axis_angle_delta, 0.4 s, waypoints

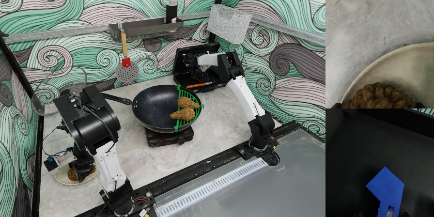R 561 -402 24, 24 -64 -73, -94 -34 -1, 36. L 192 436 30, -16 44 -88, 94 34 -1, 70. Camera -291 292 665, 70 -32 -64, -42 -91 -1

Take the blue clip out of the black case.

right position: -0.2 -0.2 -0.1; rotation: -0.29 0.93 -0.23 0.6; gripper: 3.7
left position: 0.1 0.1 -0.1; rotation: 0.36 0.03 -0.93 0.3; gripper: 7.0
